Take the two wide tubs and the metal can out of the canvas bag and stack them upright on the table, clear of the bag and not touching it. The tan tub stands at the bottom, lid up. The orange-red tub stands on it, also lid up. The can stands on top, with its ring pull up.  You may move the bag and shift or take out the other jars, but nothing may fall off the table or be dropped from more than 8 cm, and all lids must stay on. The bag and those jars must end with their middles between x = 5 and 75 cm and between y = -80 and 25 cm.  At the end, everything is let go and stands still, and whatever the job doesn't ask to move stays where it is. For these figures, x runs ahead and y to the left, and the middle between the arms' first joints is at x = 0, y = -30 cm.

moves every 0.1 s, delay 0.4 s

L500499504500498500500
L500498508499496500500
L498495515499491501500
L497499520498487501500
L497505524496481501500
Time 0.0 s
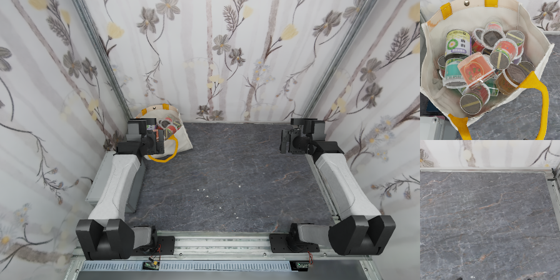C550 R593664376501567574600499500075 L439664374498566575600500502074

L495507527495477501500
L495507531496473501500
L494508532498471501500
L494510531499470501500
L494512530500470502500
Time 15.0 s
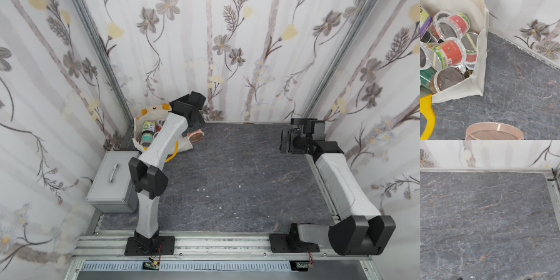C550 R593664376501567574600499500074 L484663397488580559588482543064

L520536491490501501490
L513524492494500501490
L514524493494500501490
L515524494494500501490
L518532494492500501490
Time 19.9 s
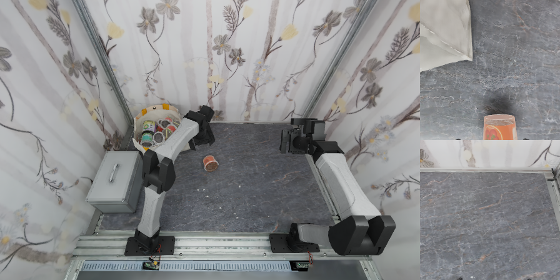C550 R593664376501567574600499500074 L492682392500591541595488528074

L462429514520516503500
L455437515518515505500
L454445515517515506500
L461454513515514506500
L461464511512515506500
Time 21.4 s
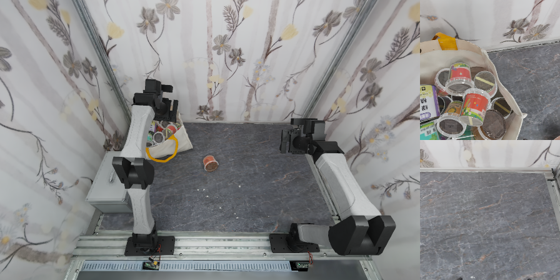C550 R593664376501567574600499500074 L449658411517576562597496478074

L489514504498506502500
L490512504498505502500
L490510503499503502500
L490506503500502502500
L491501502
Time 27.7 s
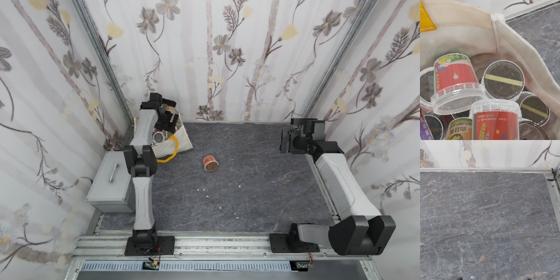C550 R593663376501567574600499500074 L444687422520585548593499462074

L500504499
L500504499
L500504499
L500504499
L500504499
L500504499
L500504499
L500503499
L500502499
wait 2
L500501499499500500464
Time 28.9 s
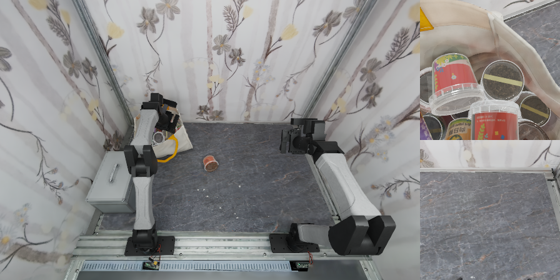C550 R593663376501567574600499500074 L444688422520586548593500462074

L500501499499500500464
L500501500499499500479
L499499501500499500485
L500499501500500500485
L500499501500500500485
hold
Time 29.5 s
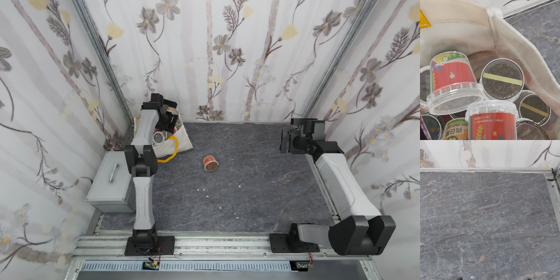C550 R593663376501567574600499500074 L444688422520586547593499462054

hold
hold
hold
hold
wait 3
L500488499502500499490
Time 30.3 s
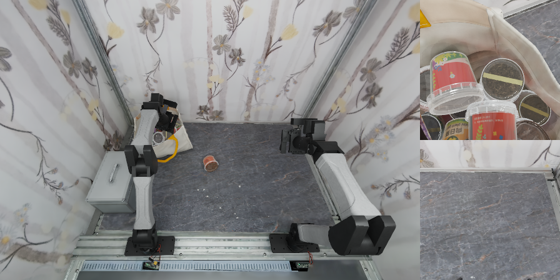C550 R593663376501567574600499500074 L444688422520586547593499462054

L500477497504500499490
L500466497507500499490
L500456497509500499490
L503437497514500498490
L505417498519500497490
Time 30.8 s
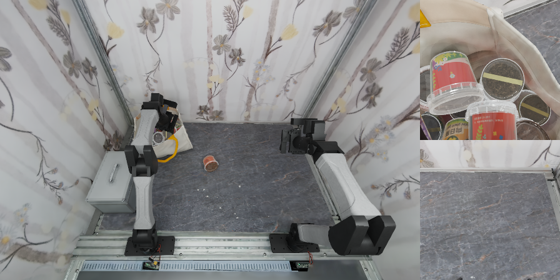C550 R593663376501567574600499500074 L444688421519587546593499462054

L505421499519500497490
L509407499524500496490
L509424498520500496490
L512417498522501495490
L519419497522501494490
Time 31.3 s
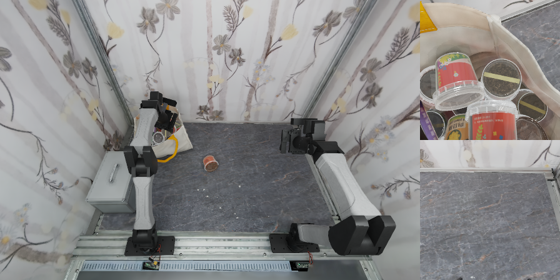C550 R593663376501567574600499500074 L444681421519584551593502463054

L525416499525501494490
L522427496521501495490
L529433493519502494490
L535442496518501494490
L542457499515501493490
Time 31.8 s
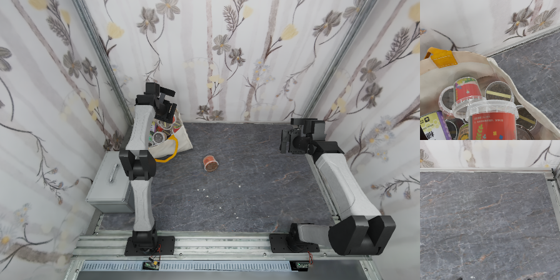C550 R593663376501567574600499500074 L447663424521572566593507463054

L545468496511501493490
L542472496510500493490
L524473494508498495490
L521476495507497495490
L523480499507497495490
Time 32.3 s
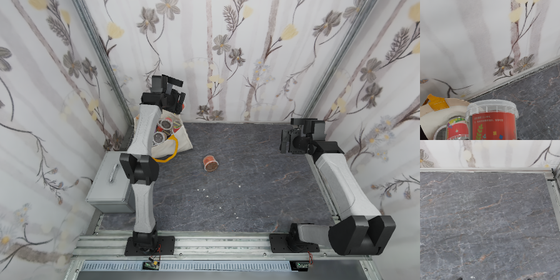C550 R593663376501567574600499500074 L464649428529556578591509460054

L531486502507498494490
L527491500505499495490
L528490500504499495490
L529486503506498494490
L535481507509498492490
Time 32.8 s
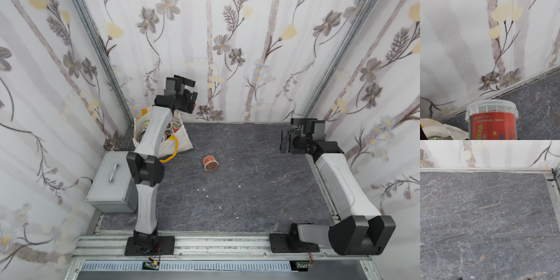C550 R593663376501567574600499500074 L478647430531549581591508460054

L528480505508499493490
L526489503505499493490
L525496505504498493490
L525502505504498494490
L525511502502499494490
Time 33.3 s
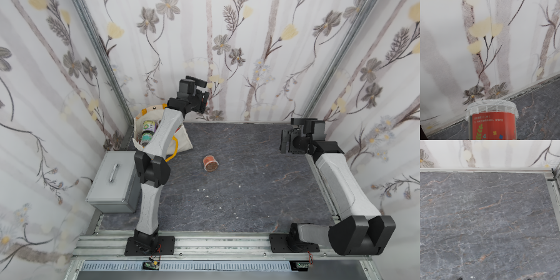C550 R593663376501567574600499500074 L493648431535544583591505459054

L522520499501499495490
L511532498498498497490
L502536496497498499490
L496532495497498499490
L495513495
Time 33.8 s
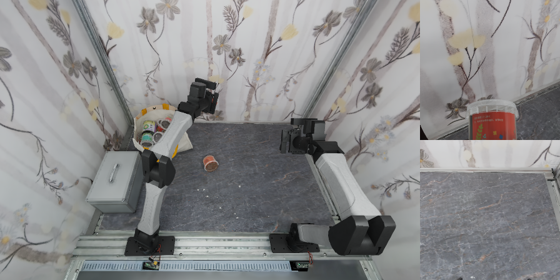C550 R593663376501567574600499500074 L504652434538538585591502458054

L495509495500499498490
L496510497502499498490
L496521496500499499490
L495516495
L495517496499499499490
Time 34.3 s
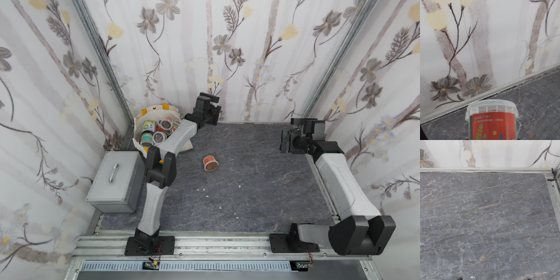C550 R593663376501567574600499500074 L505671434536544582591501459054

L496523498499499499490
L496534497497499500490
L496531497497499500490
L496537497496499500490
L496538497
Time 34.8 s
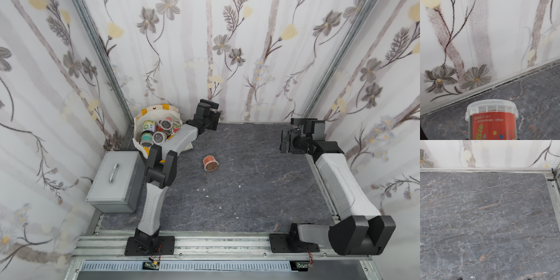C550 R593663376501567574600499500074 L505682433536546581591501459054

L496538497498499500490
L496534496497499500490
L496529496
L496521497
L496517497
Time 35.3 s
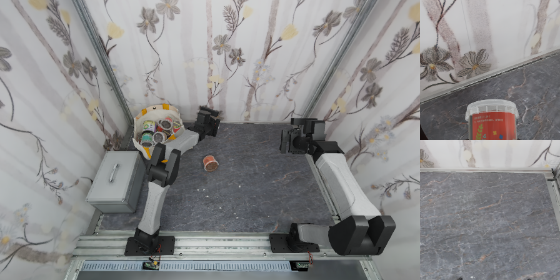C550 R593663376501567574600499500074 L505696433536549580591501459054

L496515497
L496514497499499499490
L496512497
L496510497
L496508497
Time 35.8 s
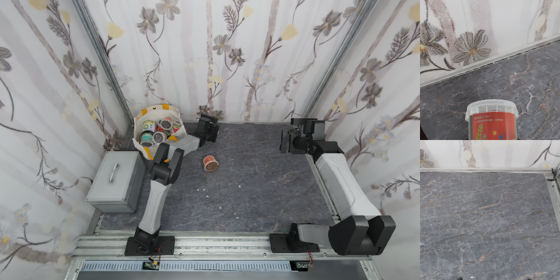C550 R593663376501567574600499500074 L505706432535550579591501459054

L496509497
L496509497
L496507497
L496504497
L496501498
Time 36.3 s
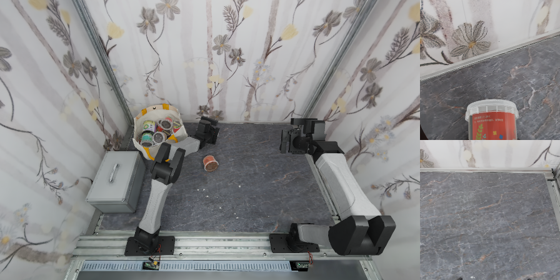C550 R593663376501567574600499500074 L505710432535551579591501459054

L497500498
L496500498
L496500497
L496499498
L496499498
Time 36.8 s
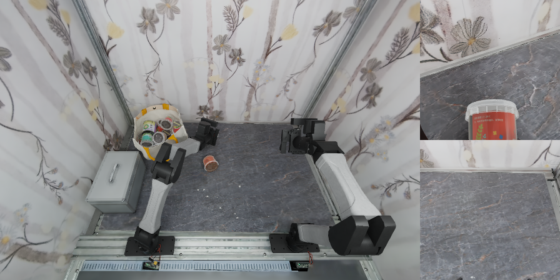C550 R593663376501567574600499500074 L505712432535551579591501459054

L496499497
L496499498
L496499497
L496499498
L496500497
L496499497
L496500497
L496500497
L496499498
L496499497
L496499498
L496499497
L496499497
L496499498
L496499497
L496499497
L496499498
L496499498499499499521
L496499497499499499521
L496499498499499499517
L496499498
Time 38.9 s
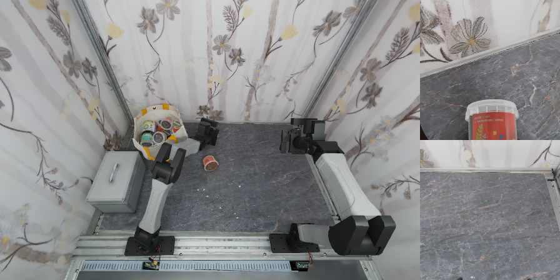C550 R593663376501567574600499500074 L505712432535550579591501459054

L496499498
L496499498
L496499498
L496487495500500499500
L496474493502500499500
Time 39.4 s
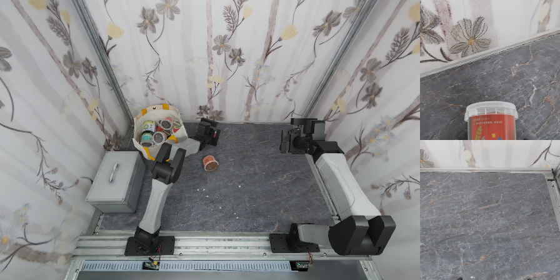C550 R593663376501567574600499500074 L505712432535550579591500459074

L495459487503501499500
L494441485505501498500
L494419487508502497500
L497429494508502496500
L496429494508502497500
L494429494506503498500
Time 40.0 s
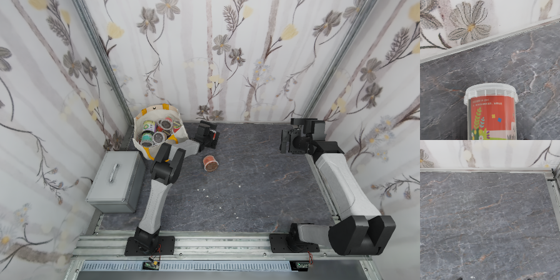C550 R593663376501567574600499500074 L502713426534556576591500459074

L494418496507503498500
L498423504510503497500
L501429510513503495500
L501424507511504496500
L500418504507505498500
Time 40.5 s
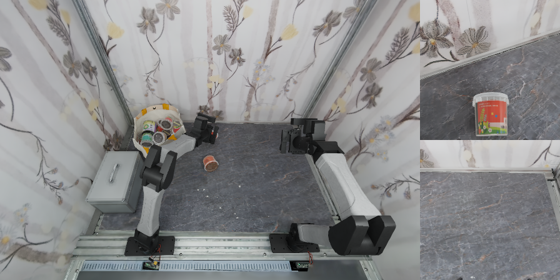C550 R593663376501567574600499500074 L500696421534557575591500459074

L501423506509504498500
L503418510511505497500
L502426505506505499500
L498425505506507499500
L494430507507509500500
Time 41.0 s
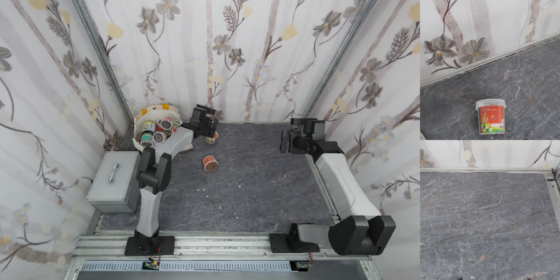C550 R593663376501567574600499500074 L500678423536554576590500457074

L482456503504513503500
L473474503502517506500
L466487501502520507500
L463490501504523506500
L469489498505523504500
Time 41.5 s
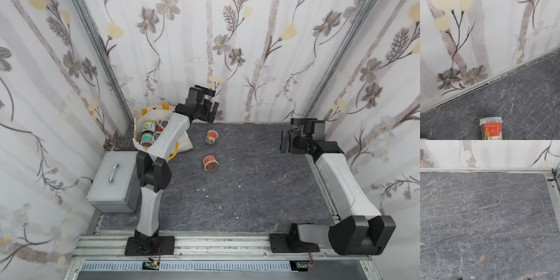C550 R593663376501567574600499500074 L497654421540554574587501451074

L471486497507523502500
L471485495509524501500
L468486494509524501500
L465485493511523499500
L465483494513523497500
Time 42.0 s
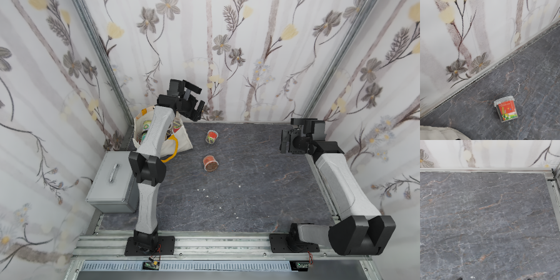C550 R593663376501567574600499500074 L480654420549561562576504435074

L465486492513523496500
L479487493511518497500
L481491496514518497500
L478498495513518497500
L478503493511518497500
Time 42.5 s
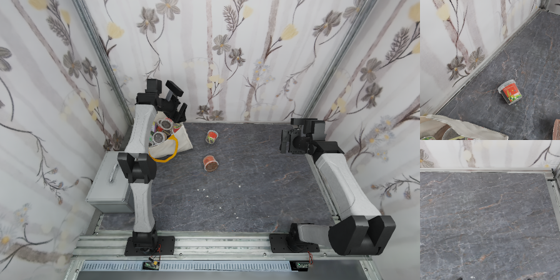C550 R593663376501567574600499500074 L462654417563558551560505421074

L474511495511515498500
L478523500510515499500
L482531499508515499500
L486534499507514499500
L488536500506512500500
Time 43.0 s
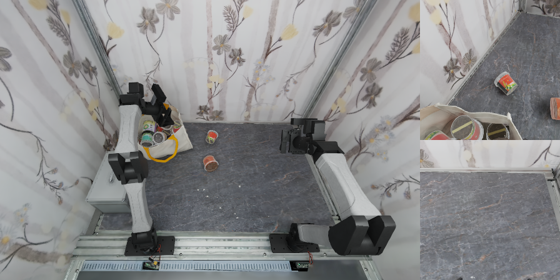C550 R593663376501567574600499500074 L450655414573551546547511413074

L491534501504510500500
L494526501504508500500
L496521501503507499500
L497517501502506499500
L498515502502504499500
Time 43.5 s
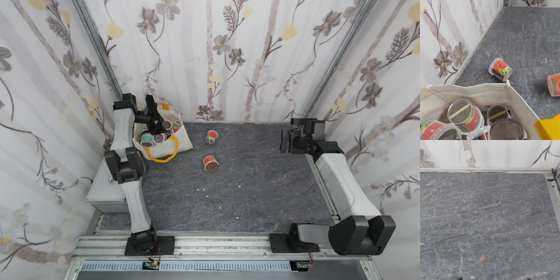C550 R593663376501567574600499500074 L444670413578550536535512407074

L497511504503503499500
L497506503503503499500
L497507503502503499500
L498509504
L499505506502501499500
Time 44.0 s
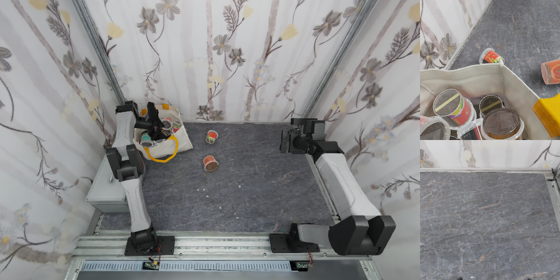C550 R593663376501567574600499500074 L444678412580551531530510405074

L500500506
L500499506
L500499505
L500499504
L500499504
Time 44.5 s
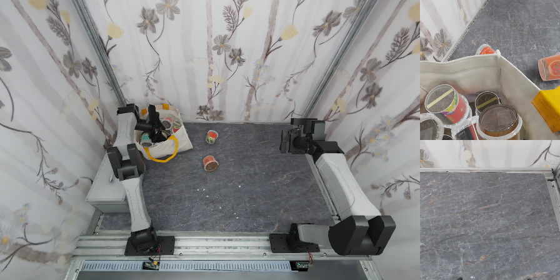C550 R593663376501567574600499500074 L444682412581551528528508404074

L501499504
L500499504
L500499504
L500499504
L501499504
L501499504
L500499504
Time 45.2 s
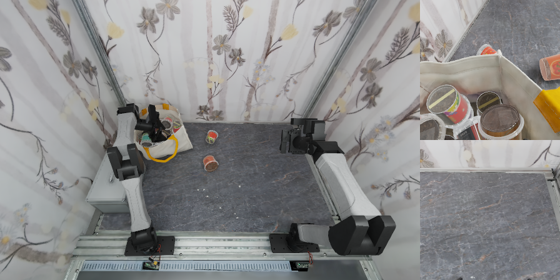C550 R593663376501567574600499500074 L443682412581551528528509404074

L500499504
L500499504
L500499504
L500499504
L500499504
L500499504
L500499504
L501499504
L501499504
L500499504
L500499504
L500499504
L500499504
L500499504
L503502506500501500500
L505506507498501500500
L511511509495500501500
L519514508492499502500
L525515507490499503500
L525514507490498503500
L516510507493498503500
L509509507495498503500
L506507507497498503500
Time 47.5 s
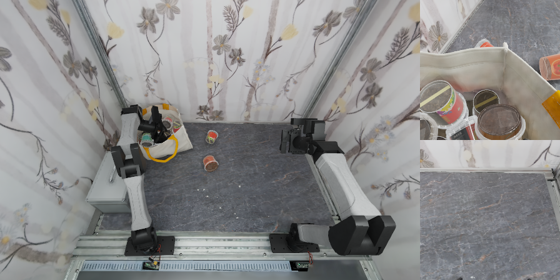C550 R593663376501567574600499500074 L448688413581554523528498404074

L505506506498499502500
L507506505498499502500
L506505506
L505505506500500502500
L505505506
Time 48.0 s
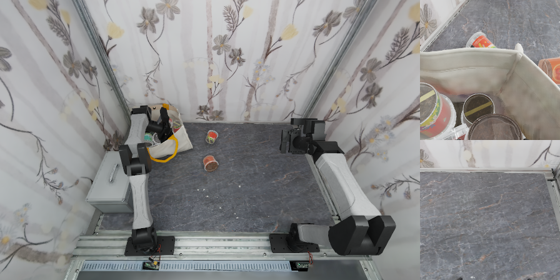C550 R593663376501567574600499500074 L453694413579558518530488405074

L504506506500501501500
L504507506500501501500
L503505504
L502503502
L502503502
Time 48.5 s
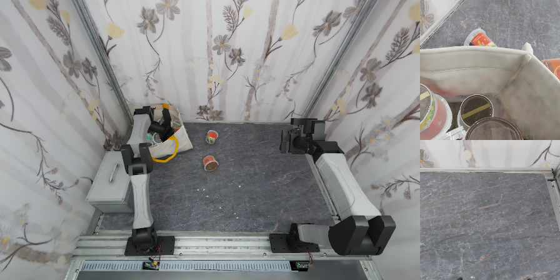C550 R593663376501567574600499500074 L455695413579559517531486406074

L502503502
L502503502
L502503502
L502503502
L502503502
L501503502
L501503502
L501503502
L501503502
L501503502
L501502502
L501502502
L501503502
L501503502
L501503502
L501502502
L501503502
L501502502
L501502502
L501503502
L501503502
L501502502
L501502501
L501502502
L501503502500500502478
L501503502500500502478
L501502501500500502481
L501503501500501502481
L501502501500501502481
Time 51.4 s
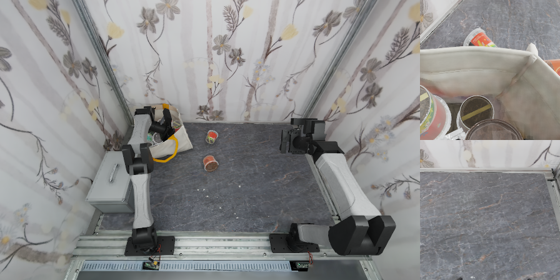C550 R593663376501567574600499500074 L455696414579559517531485406072

L501502501
L501502502
L501502502
L501502502
L501502502
L501502502
L501502502
L501502502
L501502502
L501502502
L501502503
L501502502
L501502502
L501502502
L501502502
L501502502
L501502502
L501502502
L501502502
L501502501
L501502501
L501502501
L501502501
L501502501
L501502501
L501502501501500502514
L501502501
L501503501
L500502500501501503500
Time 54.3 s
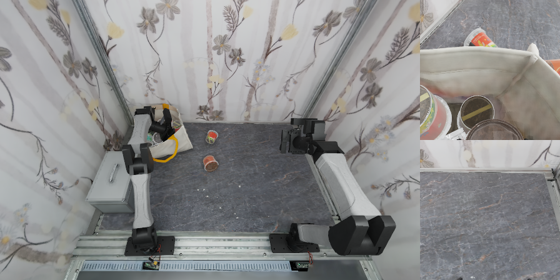C550 R593663376501567574600499500074 L455696414579559516531485406072

L500501500501501503500
L499501501501501503500
L498499501502501503500
L498497501502501503500
L494491501505501503500
L490485501507501503500
L482475500511501503500
L475465499515501503500
L470458498518501503500
L465453498519500503500
L470456498518500503500
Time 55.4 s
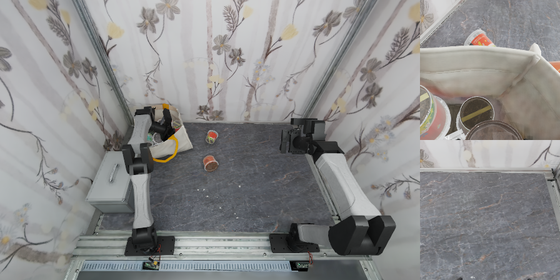C550 R593663376501567574600499500074 L456696414580557517531484406074

L480462498515501502500
L491470498511502501500
L497476499508502500500
L499477498507501500500
L499477499507501500500
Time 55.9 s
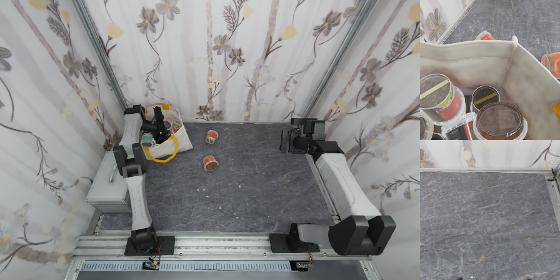C550 R593663376501567574600499500074 L445688413578557525532499405074

L500477498506501499500
L499476499506501499500
L500476499506500499500
L500476500507500500500
L500476500506500499500
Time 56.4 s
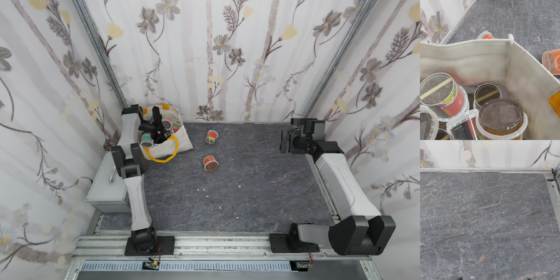C550 R593663376501567574600499500074 L444688413578557525530501405074

L499475499506500499500
L499474499506500499500
L500474499506500499500
L500474499506500499500
L500474499506500499500
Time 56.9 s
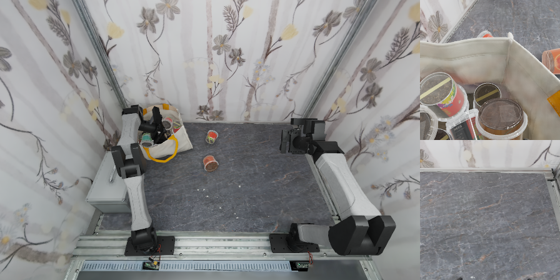C550 R593663376501567574600499500074 L444689413578557525530501405074

L500474499506500499500
L500474499506500499500
L501476499506501499500
L500482500505501499500
L499491501
L498496502
L498497502
L498497501
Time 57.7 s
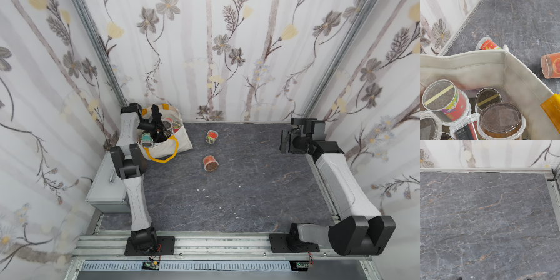C550 R593663376501567574600499500074 L445683412579555527530504405074

L498497501
L498497501
L498497501
L500499502500500501500
L503502503499500501500
L511508506496500501500
L517517507493500502500
L523526507490500502500
L524537505487500502500
L517540505487500503500
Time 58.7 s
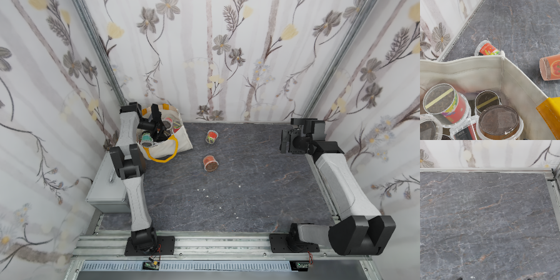C550 R593663376501567574600499500074 L445682412579555527530505405074

L510539506489499503500
L506535505490498503500
L506532504491498503500
L506532504491499502500
L506532504492500502500
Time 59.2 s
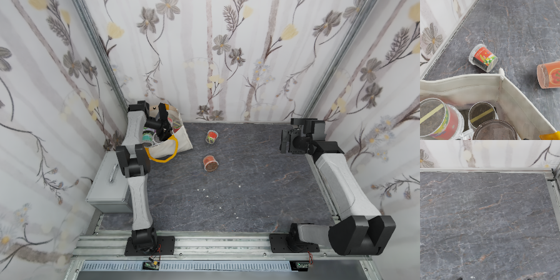C550 R593663376501567574600499500074 L453685413579557522528499404074

L506533504492500502500
L505531502492499502500
L505528502493499502500
L505528501492500502500
L504528501493500502500
